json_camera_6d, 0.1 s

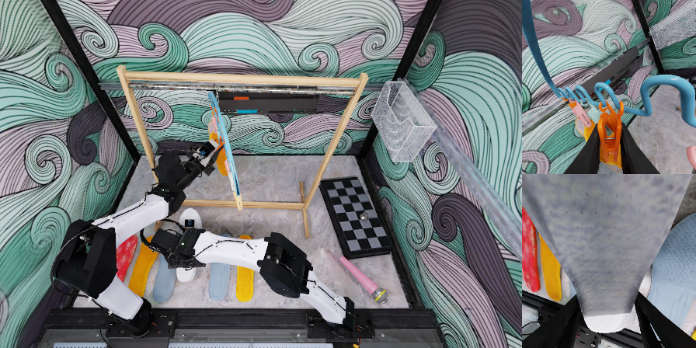R -246 283 807, -27 39 88, 96 4 28, 63. L -146 -95 802, 58 -67 46, 72 69 10, 23. Camera 880, 0 -65 -76
{"right": {"position": [-0.246, 0.283, 0.807], "rotation": [-0.069, -0.921, 0.384, 0.960, 0.044, 0.277], "gripper": 0.063}, "left": {"position": [-0.146, -0.095, 0.802], "rotation": [0.382, -0.268, -0.884, 0.717, 0.690, 0.101], "gripper": 0.023}}

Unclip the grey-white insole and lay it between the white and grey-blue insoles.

{"right": {"position": [-0.237, 0.331, 0.806], "rotation": [-0.044, -0.815, 0.578, 0.993, 0.030, 0.117], "gripper": 0.060}, "left": {"position": [-0.146, -0.095, 0.802], "rotation": [0.382, -0.268, -0.884, 0.716, 0.690, 0.100], "gripper": 0.023}}
